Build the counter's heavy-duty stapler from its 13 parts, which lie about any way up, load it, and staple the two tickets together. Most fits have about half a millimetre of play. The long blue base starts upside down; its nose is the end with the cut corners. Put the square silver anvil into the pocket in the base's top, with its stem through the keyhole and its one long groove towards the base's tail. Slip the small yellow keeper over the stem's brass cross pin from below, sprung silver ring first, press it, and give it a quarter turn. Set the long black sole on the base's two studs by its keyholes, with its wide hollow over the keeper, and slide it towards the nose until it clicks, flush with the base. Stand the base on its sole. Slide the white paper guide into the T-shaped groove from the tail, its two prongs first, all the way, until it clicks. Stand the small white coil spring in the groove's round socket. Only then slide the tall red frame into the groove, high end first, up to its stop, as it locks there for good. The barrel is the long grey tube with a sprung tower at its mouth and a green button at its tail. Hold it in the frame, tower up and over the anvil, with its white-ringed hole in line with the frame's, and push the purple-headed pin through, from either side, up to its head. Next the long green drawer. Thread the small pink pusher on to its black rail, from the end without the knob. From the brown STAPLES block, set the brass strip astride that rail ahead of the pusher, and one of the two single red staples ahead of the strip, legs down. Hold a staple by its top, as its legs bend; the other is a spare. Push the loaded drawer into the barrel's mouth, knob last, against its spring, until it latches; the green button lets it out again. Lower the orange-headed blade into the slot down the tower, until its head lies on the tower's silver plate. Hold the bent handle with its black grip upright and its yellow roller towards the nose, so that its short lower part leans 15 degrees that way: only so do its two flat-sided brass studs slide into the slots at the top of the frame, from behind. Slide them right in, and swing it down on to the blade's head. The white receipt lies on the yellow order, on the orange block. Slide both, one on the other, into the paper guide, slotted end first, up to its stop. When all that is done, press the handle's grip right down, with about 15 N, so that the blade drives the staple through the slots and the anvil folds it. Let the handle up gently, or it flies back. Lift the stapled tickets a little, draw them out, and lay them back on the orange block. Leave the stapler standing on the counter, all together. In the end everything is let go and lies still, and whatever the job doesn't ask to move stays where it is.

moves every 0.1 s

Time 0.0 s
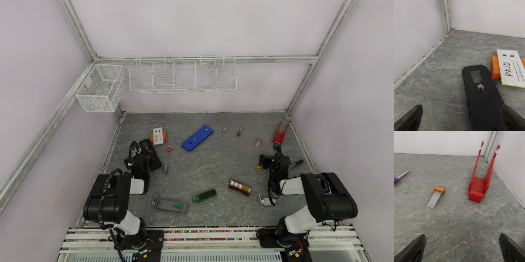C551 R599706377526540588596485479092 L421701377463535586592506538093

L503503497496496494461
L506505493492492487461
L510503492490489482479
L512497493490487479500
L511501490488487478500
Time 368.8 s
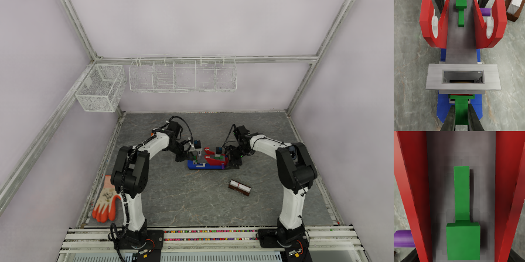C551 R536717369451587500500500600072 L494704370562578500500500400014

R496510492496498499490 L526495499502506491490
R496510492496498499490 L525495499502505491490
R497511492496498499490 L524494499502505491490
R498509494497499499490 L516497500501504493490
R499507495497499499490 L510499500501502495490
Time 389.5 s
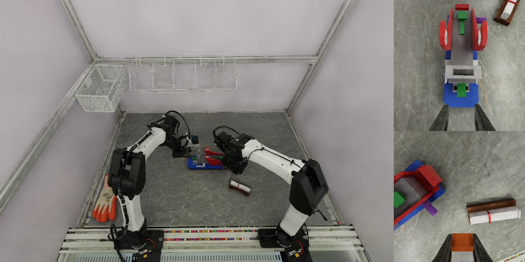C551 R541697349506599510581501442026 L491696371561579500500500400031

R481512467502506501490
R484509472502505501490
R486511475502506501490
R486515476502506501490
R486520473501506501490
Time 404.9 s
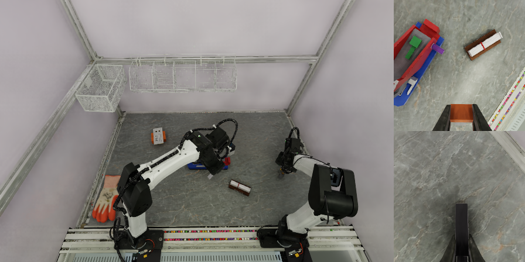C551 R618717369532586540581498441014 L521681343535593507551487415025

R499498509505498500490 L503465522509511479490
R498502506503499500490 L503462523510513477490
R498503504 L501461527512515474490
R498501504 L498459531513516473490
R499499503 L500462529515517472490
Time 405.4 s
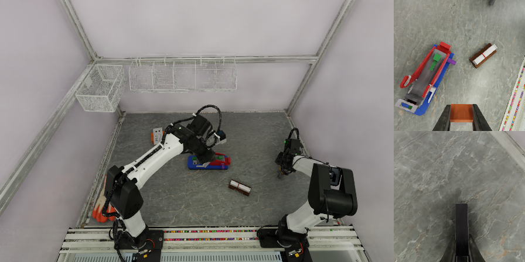C551 R618718370532585542581499441014 L515671353554584510539485409025

R498499503 L502464527515518471490
R498499502 L501470525515519471490
R498499502 L501471526516519470490
R499499502 L500475524517519470490
R499499502 L500477523518519470490
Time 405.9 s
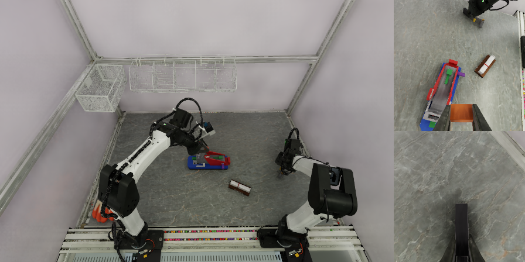C551 R618718370532585542581499441014 L511668362573568509524487404025

R499498502 L499483521519520469490
R499499502 L498488520519520469490
R499499501 L498497517517518472490
L500503514515516476490
L502502511513514479490
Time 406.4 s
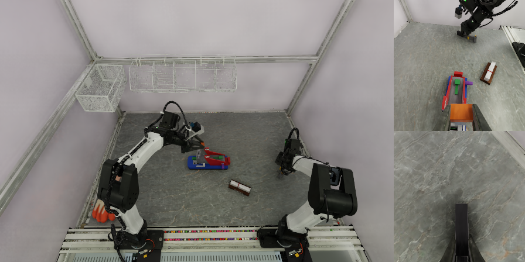C551 R618718370531585543581500441014 L506671368589545503506496400025

L502499508510511484490
L500497506508508488490
L499498504505505491490
L498500503503504493490
L498502504502503494490
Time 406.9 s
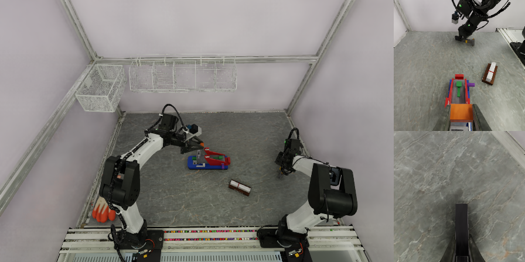C551 R618718370531585543581500441014 L506672369592539501501501400025

L497502504502503494490
L496505504501503494490
L497504504501503494490
L499501504501503494490
L501499503501503494490
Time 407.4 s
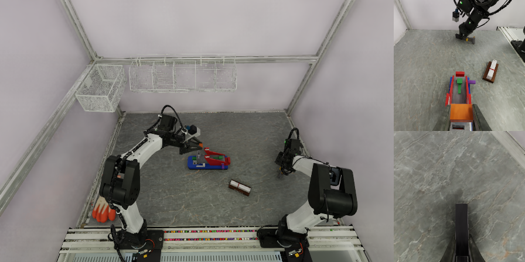C551 R618718370531585543581500441014 L504674369592539502502501400025

L501498503501503494490
L501497503501503494490
L501497503501503494490
L501498503501503494490
L501497502501502495490
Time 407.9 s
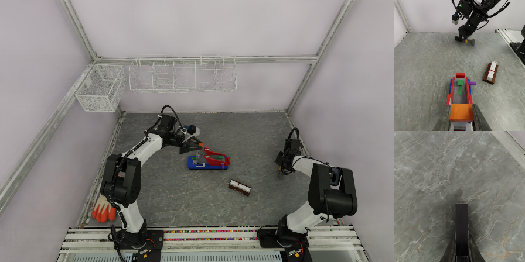C551 R618718370531585543581500441014 L505674370593536500500501400025

L501497500501502497490
L501497499
hold
hold
hold
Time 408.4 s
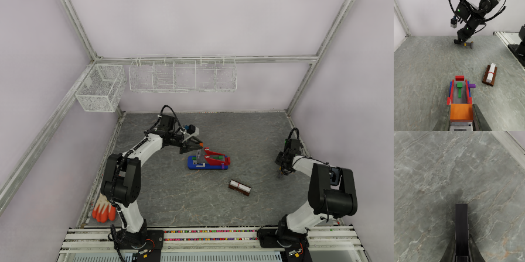C551 R618718370531585543581500441014 L505673370594534499498501400025

hold
R501499500500500500517
R501499500500500500517
R500499500500500500515
hold
hold
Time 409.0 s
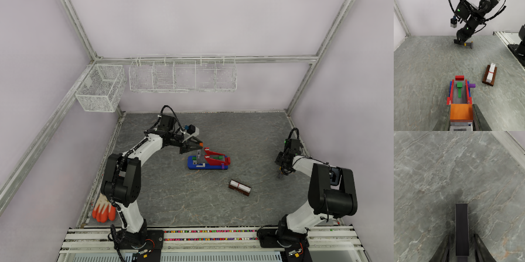C551 R618718370531585543581500441030 L505674370594534499498501400025

hold
R496493494499500501500
R491486489
R488479486495499504500
R487477485492499507500
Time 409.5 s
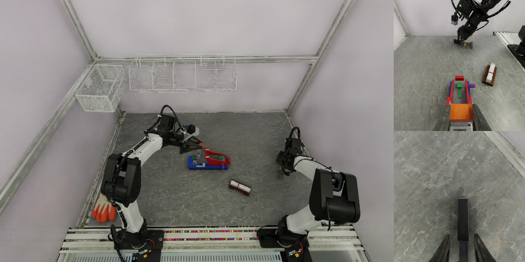C551 R617713369531584544582500442030 L505673370594534499498501400025

R491481489485499511500
R494482494481499513500
R497487495478499516500
R498497491474499517500
R496507487471498518500
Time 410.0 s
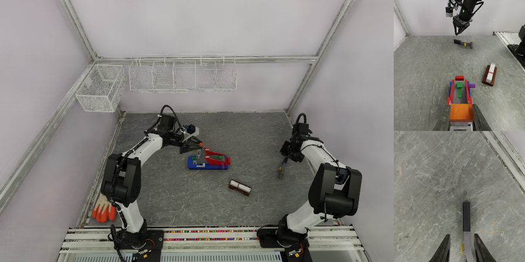C551 R617702372519594530581502442030 L505673370594534499498501400025

R494509487471497519500
R493512486471497519500 L499503501
R494514485471498519500 L498505501
R493517483475498516500 L497506501
R492517482479499513500 L497506501
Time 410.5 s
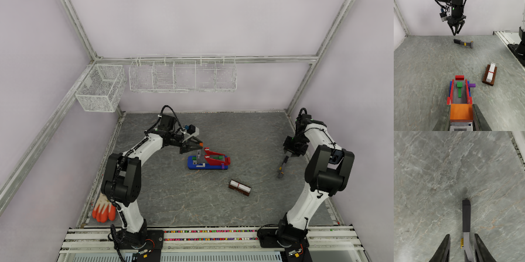C551 R619705375503600507581502442030 L505674370594534499498501400025

R491515481483499511500 L497505501
R492512486487499509500 L497505500
R494511489490499507500 L497506500
R495512490492499505500 L496507500
R496513490493499504500 L495508500500499501490
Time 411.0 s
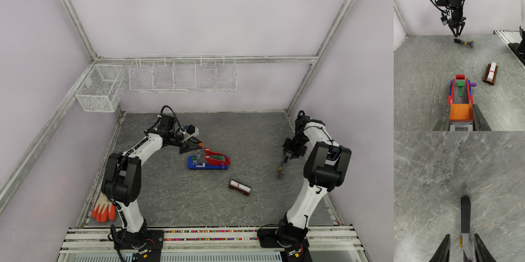C551 R618708373497600498581501442030 L504674370594534499498502400025

R496512491494499504500 L496507499
R496511490494499504500 L497507499
R495511490493499504500 L497507498
R495511489493499504500 L497507498
R495511489493499504500 L497507498
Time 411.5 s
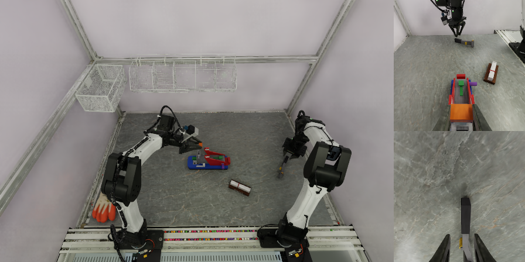C551 R619709373497600498582501442030 L504675370594534499498503400025

R495511489493499504500 L498506498
R495510489494500504500 L498504499
R496506491495500503500
R497502493497500502500
R499500497
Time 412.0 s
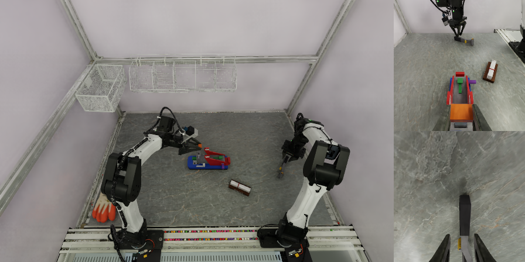C551 R618711371494600493582501442030 L503676370594535499499501400025

hold
hold
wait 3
R503506501500501499500 L500502501
R505512502501501498500 L500505502501499499490
R504516502 L499509502
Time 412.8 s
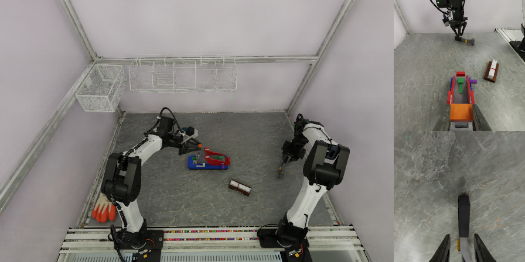C551 R618713371494600492582501442030 L503677370594535500499503400025

R502518501 L499512501
R501516501501501499500 L499512502
R501514500500500499500 L500514503
R501509502 L500516503
R501505502 L500517503
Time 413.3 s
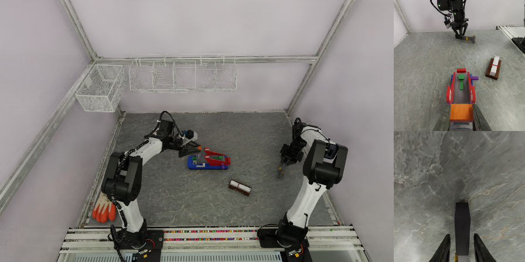C551 R617718369493599491582500442030 L503682370594534501499504400025

R502502502 L499514502
R501501502 L499512502
R501501502 L500511502
R501501502 L500513501
R501501501 L500512500
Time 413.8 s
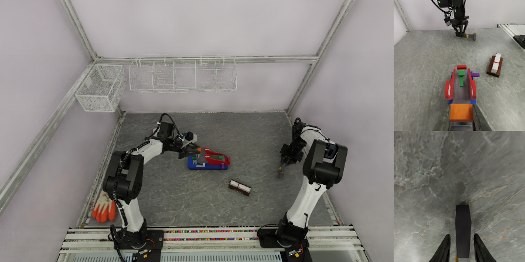C551 R618718370493599492582500442030 L502685370594534501500504400025

L500512500497500500490
L500511500
L500510500
L500509500497501500490
L500507501
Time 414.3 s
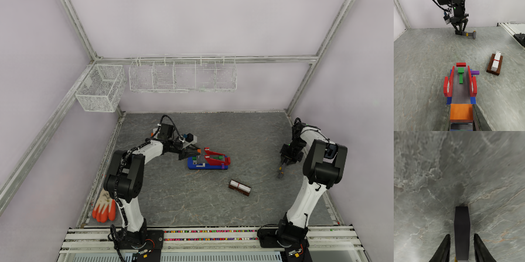C551 R618719370494599492582500442030 L502687370594534501500504400025

L500505501
L500503500
hold
hold
hold
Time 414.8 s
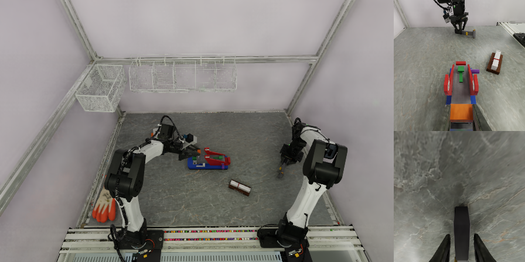C551 R618719370494599492582500442030 L502689370594535501499503400025

hold
hold
hold
hold
R500499500500501500470 L500500500499500500519
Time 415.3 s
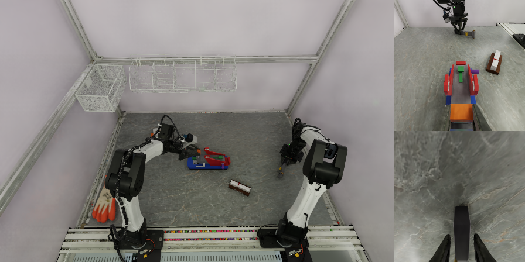C551 R618719370494599492582500442022 L502689370594534500499502400025

R500499500500501500470 L500500500499500500519
R500499500500500500487 L500500500499500500518
R500499500500500500486
R500499500500500500486
hold
R500490499 L491496499
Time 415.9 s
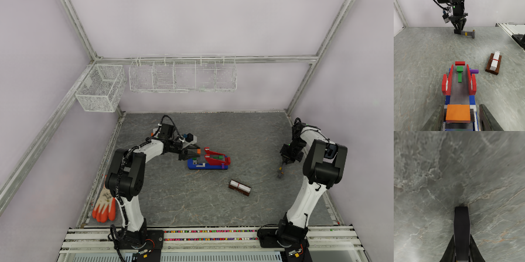C551 R618719370494599492582500442014 L502689370594534499499501400042

R499480499 L483493497500501500500
R492468502506499498490 L476491497498500500500
R486456507513498496490 L475489497496500499500
R485455509516498495490 L482488495495501498500
R479455508517497494490 L484491495491501498500
